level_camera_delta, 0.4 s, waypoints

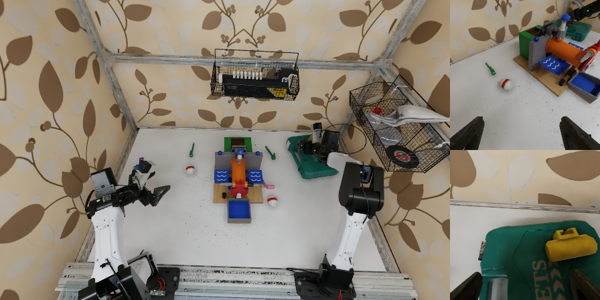R 419 792 705, -10 57 82, 100 4 9, 94. L -227 665 407, 60 42 68, 75 2 -66, 85. Camera 879, 1 77 64, 100 -1 0

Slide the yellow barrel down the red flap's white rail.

R552487527514514496501 L500499500500500499501
